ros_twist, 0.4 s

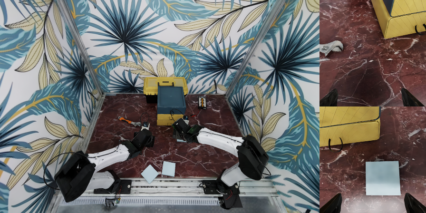R 292 -101 88, 52 1 -85, -10 -99 -7, 83. L 278 131 84, 73 -17 -66, -24 -97 0, 83. Camera -131 63 877, 64 -2 -77, 0 -100 2

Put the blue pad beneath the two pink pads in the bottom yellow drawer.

right_twist: {linear: {x: 0.005, y: -0.002, z: 0.004}, angular: {x: 0.01, y: -0.02, z: -0.02}}
right_gripper: {position: 0.082}
left_twist: {linear: {x: 0.000, y: 0.000, z: 0.000}, angular: {x: 0.00, y: 0.00, z: 0.00}}
left_gripper: {position: 0.082}
